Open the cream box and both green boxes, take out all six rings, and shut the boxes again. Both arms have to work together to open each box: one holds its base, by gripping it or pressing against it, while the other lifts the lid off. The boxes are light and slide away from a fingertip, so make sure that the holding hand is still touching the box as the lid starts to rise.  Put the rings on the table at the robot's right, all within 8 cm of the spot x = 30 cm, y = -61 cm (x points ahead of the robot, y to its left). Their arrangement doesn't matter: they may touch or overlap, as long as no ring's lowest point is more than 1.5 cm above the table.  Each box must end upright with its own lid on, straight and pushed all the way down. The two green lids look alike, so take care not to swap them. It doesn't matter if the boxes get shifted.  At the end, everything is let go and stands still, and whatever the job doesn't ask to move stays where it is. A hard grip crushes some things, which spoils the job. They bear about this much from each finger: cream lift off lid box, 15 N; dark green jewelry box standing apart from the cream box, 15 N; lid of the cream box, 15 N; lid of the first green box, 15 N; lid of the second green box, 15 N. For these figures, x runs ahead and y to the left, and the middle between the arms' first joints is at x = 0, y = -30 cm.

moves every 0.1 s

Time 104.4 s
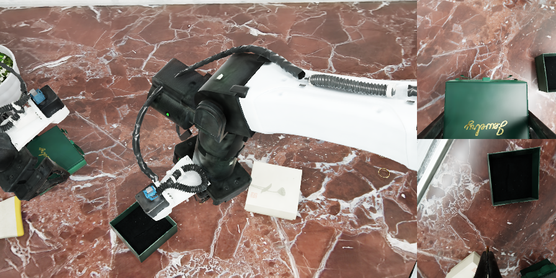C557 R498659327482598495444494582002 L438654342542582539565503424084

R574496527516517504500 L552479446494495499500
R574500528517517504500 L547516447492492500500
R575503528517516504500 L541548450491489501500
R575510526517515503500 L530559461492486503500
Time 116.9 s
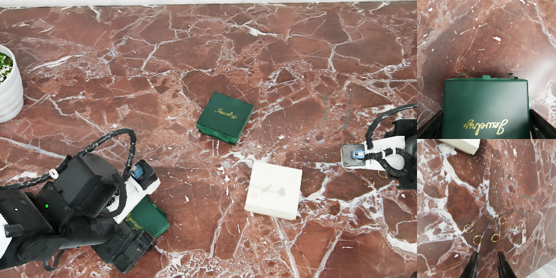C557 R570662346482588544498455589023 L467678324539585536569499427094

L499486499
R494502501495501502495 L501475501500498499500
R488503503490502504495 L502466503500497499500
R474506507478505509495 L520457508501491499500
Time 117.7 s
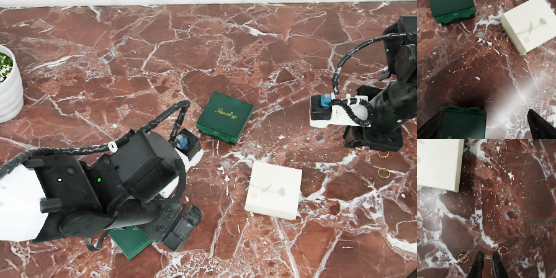C557 R557666357471595509509493599012 L488663328535584542577500436094

R446509490450514521495 L568493531505469498500
R445506488449513522495 L570487532507469496500
R444503487448513522495 L570485532508469495500
R449498484451512520500 L559489527507472497500
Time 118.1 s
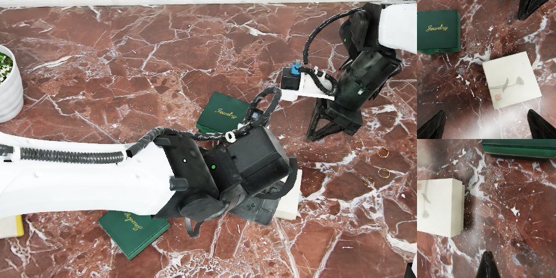C557 R543672363454585475517536592000 L515661337527580553590499456094

R453494483455511518500 L546493523506474499500
R464489480463509515500 L525497516504480501500
R472487481470508512500 L512498512503484503500
R482486480478506508500 L498499507502489504500
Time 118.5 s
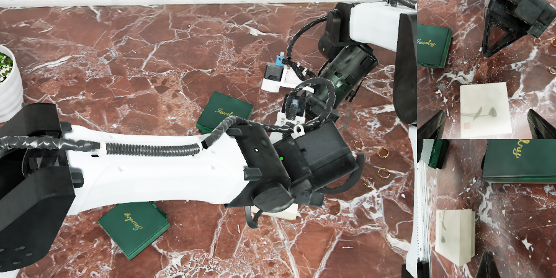C557 R534673362442570457518562577000 L528660342520578559596497472094

R487487483484504506500 L495499504502492504500
R490489484487502504500 L493500502502495504500
R491491486489502504500 L494500501502496503500
R492493486490501503500 L496500502502497503500
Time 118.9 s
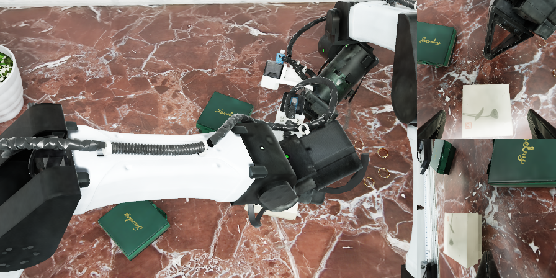C557 R533671362440567456518565574000 L527660342517578560597498475094

R492494486490501503500 L497500502502497503500
R493495488491501502500 L498500502502498502500
R496497491493501501500
R499498495496501501500
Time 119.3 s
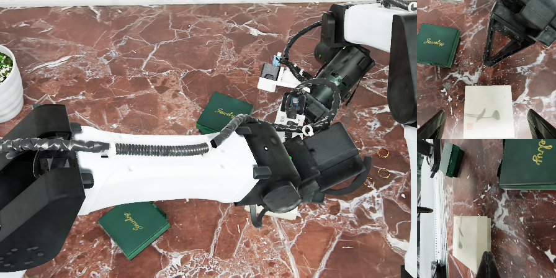C557 R531670359438562451517571569000 L527660342514578562597500477094

R500499497
hold
hold
R502501499
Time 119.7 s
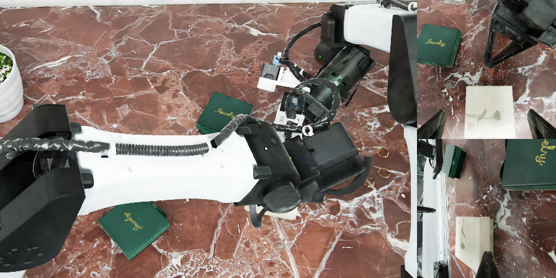C557 R530670358438561451517572568000 L526660343514577562597501477094

R501501499
hold
hold
hold
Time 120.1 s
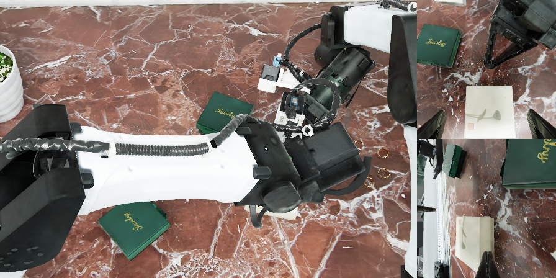C557 R530670358438561450517572567000 L526660343514577562597501477094

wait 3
R500508498499499500500 L501514496
R500516495497498501500 L501527493
R500522493496497501500 L501536491
R500526492495497501500 L501538491
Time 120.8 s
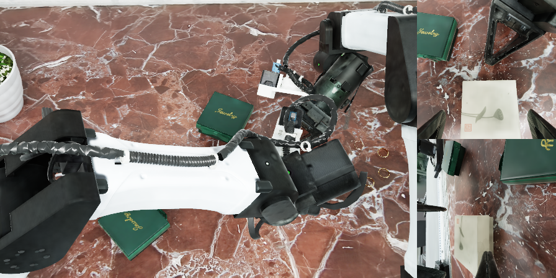C557 R531673356438558448516575564000 L526668340513578561597503476094

R499519495497498501500 L503523495
R499511498 L504508500501498497500
R499505501 L504498502501498497500
R499503501 L503497502501498497500
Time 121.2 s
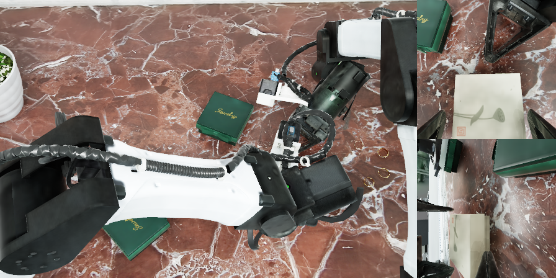C557 R531676355438557446516577562000 L526672339513579561597502477094

R499503501 L502497502
R499503501 L502497502
R499503501 L501498502
R499503500 L501498502
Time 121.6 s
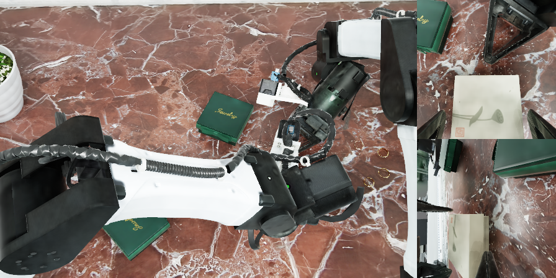C557 R531677355438557446515576563000 L527672339513578561597501478094

R499502500 L500498501
hold
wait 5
R500501499 L500502500
R499503499 L499504500
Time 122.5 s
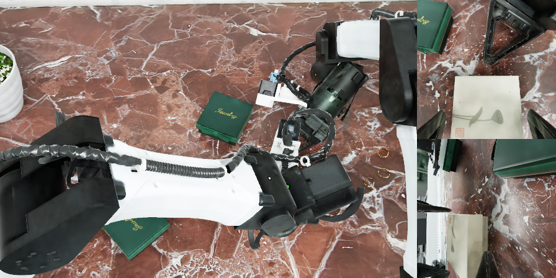C557 R530677355438557446515576564000 L527672339513578561598501478094

R499505497 L499506500
R499507495 L498509500
R499508494 L497512499
R498508495 L497515499
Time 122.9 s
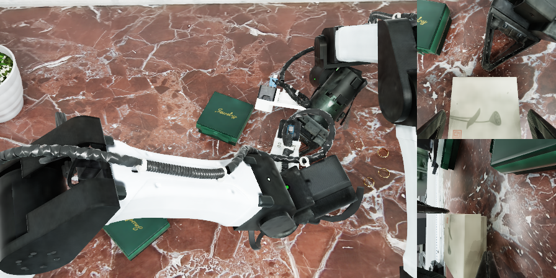C557 R530679354439557445514576563000 L527672339515577562598499478094

R498507496 L497517499
R498506496 L498519499
R498504495 L497518499
R498501494 L496515499
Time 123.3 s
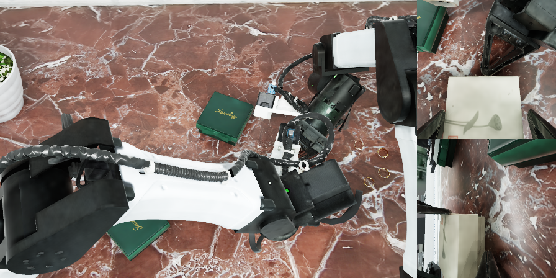C557 R530682352439556445514577563000 L528675340515577562598499478094

R498499494 L496512499
R499498495 L496510499
R500498498503499499500 L496510499
R501498500505499498500 L495510499
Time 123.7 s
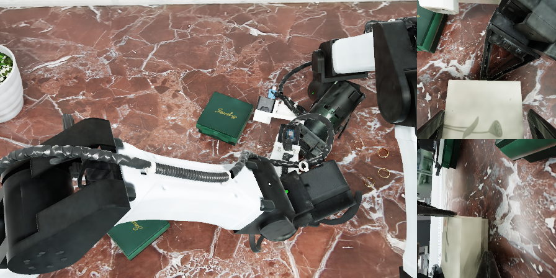C557 R529682349436553444513579560000 L528675340515577562598499478094

R501498501505498498500 L495510499
R501498502505498498500 L496509499
R502498503505498497500 L498506499
R502498503505498497500 L499502499
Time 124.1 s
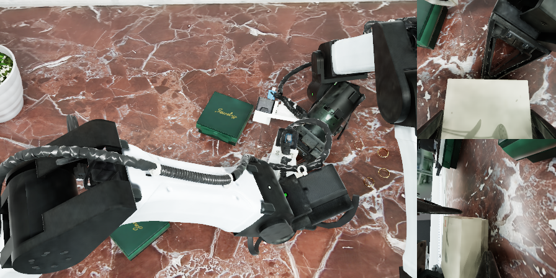C557 R529682349436553444513579560000 L527678339513578561598501478094

R502498503505498497500
R503498503505499498500
R503498503504499498500
R503498502
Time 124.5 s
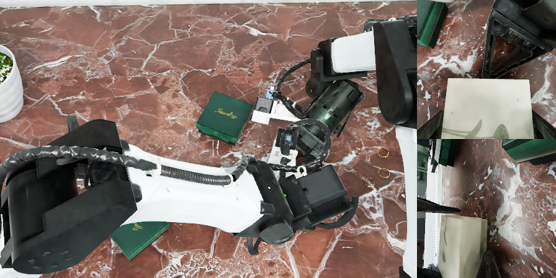C557 R529682349438557445513576564000 L527678339513578561598501478094

R502498501
R501498500
hold
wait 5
L500499501500501500495
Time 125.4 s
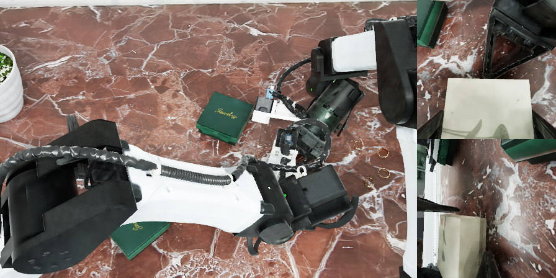C557 R529682350439557445514576564000 L526678339513578561598501478094

R500499498 L500499500500501500495
R499499497 L501499500500500500495
R499499497 L502499500500501500495
R499499497 L501499501500500500495
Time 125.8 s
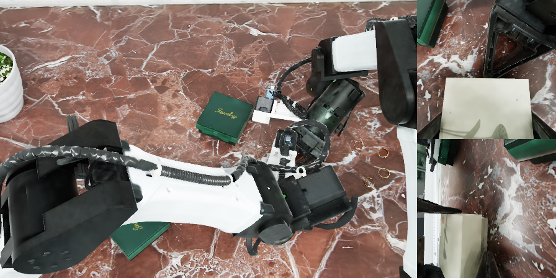C557 R529681349439558446514575564000 L526678339513578561598501478088

L501500501
hold
hold
L502500500500501500508
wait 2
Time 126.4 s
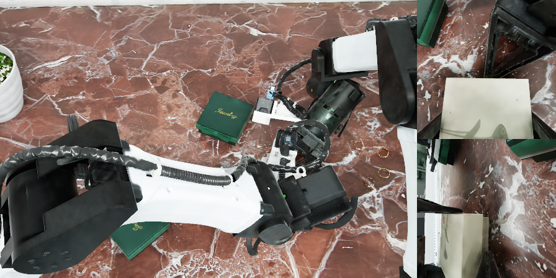C557 R529681349439557445514576564000 L526678339513578561597501478088

hold
hold
R499500499
R499500498
R499500498 L501498500
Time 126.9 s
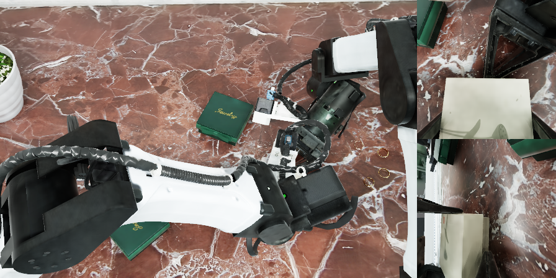C557 R529681349439558446514576564000 L526678339513578561597501477088

R499500497 L501497500
R499500497 L501494500499500500500
R499500497 L501492500498500500500
R499500498 L501489500497500500500
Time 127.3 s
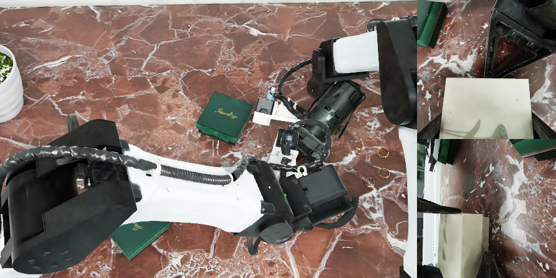C557 R529681348439558446514575565000 L526678339513578561597502477088

R499500499 L502487499496500500500
R499500501 L501484499498500499500
R499500502 L499482500500499499500
R500500505 L498481500501499499500
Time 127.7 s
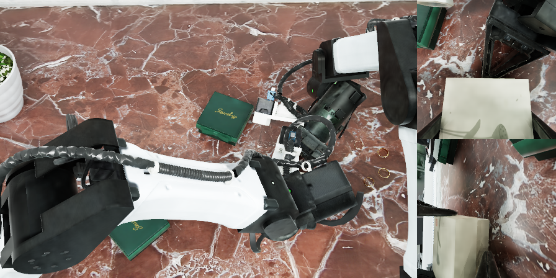C557 R529681348439558446514575565000 L527676339512579560597502477088

R500500507 L499476500503499498500
R501498509 L500472501503499497500
R502498508 L500470502503499497500
R502501504497500500500 L499473503502499497500
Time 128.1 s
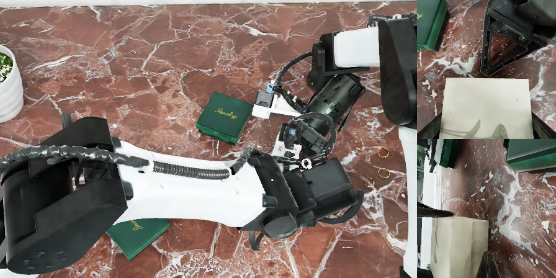C557 R529679351439559447514574566000 L527674339513579560597502477088

R502503501496500500500 L500477502502499498500
R502506499496500500500 L499481502
R501506499497500500500 L499483501
R501507500 L498484502
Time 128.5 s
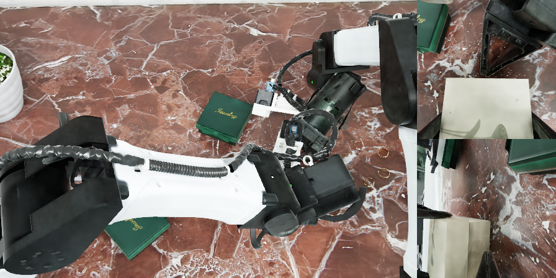C557 R529679351439558447514574565000 L527672339513579560597502477088

R501507500 L498485502
R501506500 L499485502
R501504500 L500489501
L500494501
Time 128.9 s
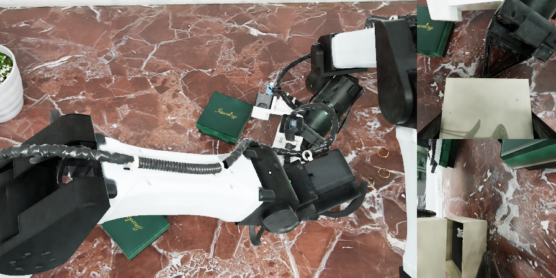C557 R529680351439557445514576564000 L527668339513578562597501477088

hold
L500502500
L500502499
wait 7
R500498500 L491490495
R500497500 L483478490
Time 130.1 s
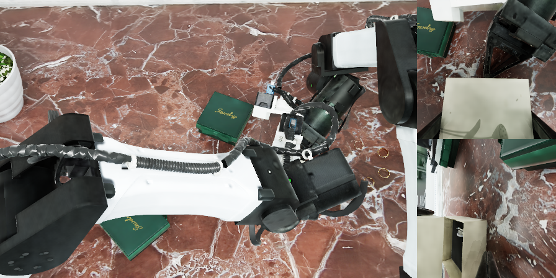C557 R529680351439557445514576564000 L526667339513578562597501477088

R500480502502503497500 L462472478
R501464504504505494500 L445471468
R501440501512513486500 L434483462500501501500
R501421496518519478500 L433494462
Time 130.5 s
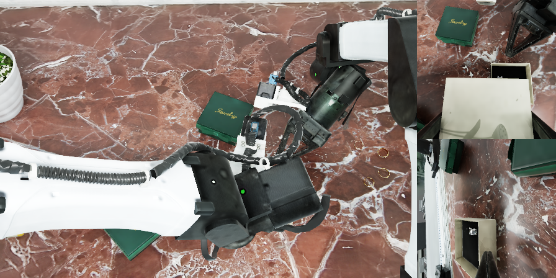C557 R529670351439563452523572565000 L509657329515577562597500476088

R501431487524524471500 L441511466
R498454484527528467500 L450521470500500501500
R498492479526532465500 L467527479
R501515483526535464500 L480529487
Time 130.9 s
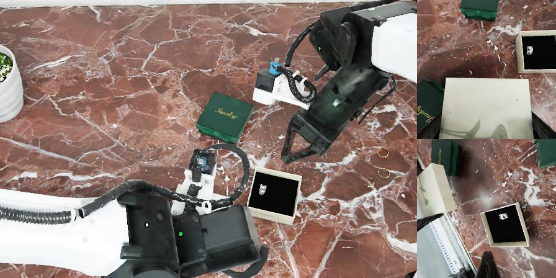C557 R528654338456588480554544572000 L493663320514578561597503475088

R502527493528535467516 L494519495
R503528503530534471516 L499510498500499497500
R503523514528530480511 L501505499
R502517520525525487500 L499505499
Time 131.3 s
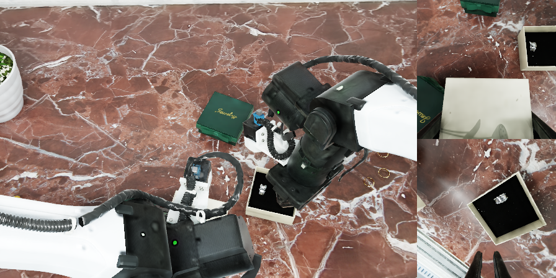C557 R529665328485599501576511564016 L493665319515577561597500475088

R500506526521519495500 L498506499
R498497526517513500500 L497506498
R496493523514509502500 L497505499
R496492519512506503500 L498504499
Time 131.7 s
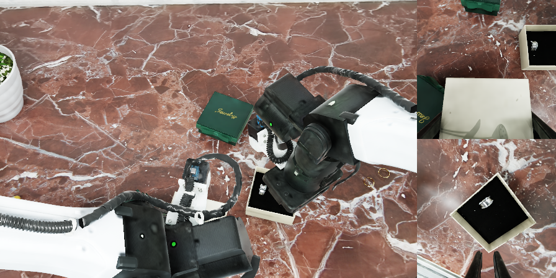C557 R530667330490599509582503557016 L492666319515577561597500476088

R495493517511505503500 L499503499
R495493515511504503500 L499502499
R495494513509503503500
R496495509507501502500
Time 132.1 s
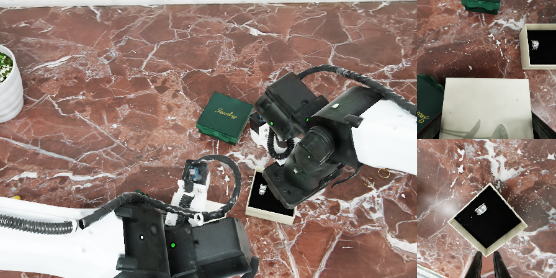C557 R529666333490598517584500554016 L492666319515578561597500476088

R497497506504500502500
R498499503
hold
hold
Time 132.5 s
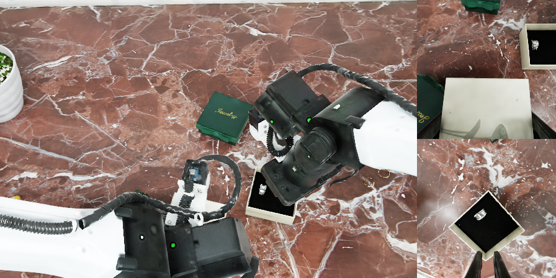C557 R528665335488597520584499554016 L492666319515578561597500476088

hold
hold
R498502500499506500500
R497504502499512500500
R493507506498524499500
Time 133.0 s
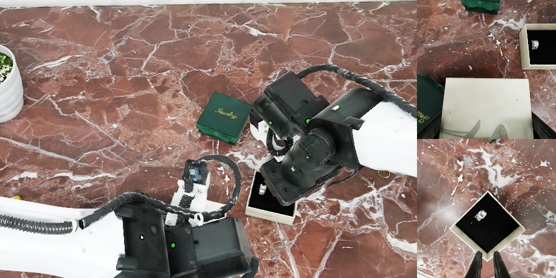C557 R528666334489597520587500549016 L492666319515578561597500476088

R490509510498534499500
R488510513498541499500
R487506516500544500500
R487505517500545500500
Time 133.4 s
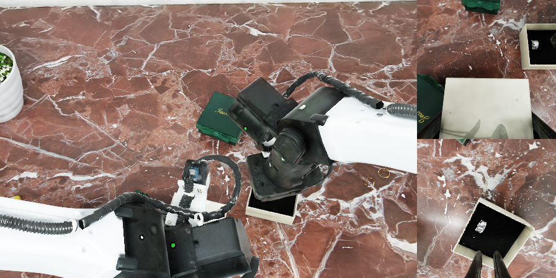C557 R524669337498598519599499516016 L492666319515578561597500476088

R489506516500545500500
R493505512500538499500
R497504507500530499500
R501502504500519498500
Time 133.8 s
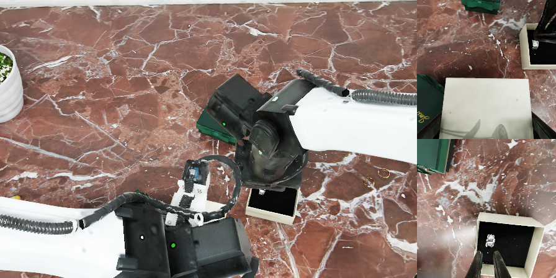C557 R521671340502598520598501482016 L492666319515578561597500476088

R502501502499511497500
R502501502499506497500
R502501502499504497500
R502501501499502497500
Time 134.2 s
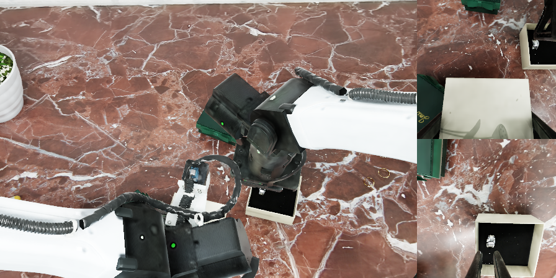C557 R521671341503598520597501476016 L492666319515578561597500476088

R502501501499502497500
R502501501499501497500
R502501500
hold
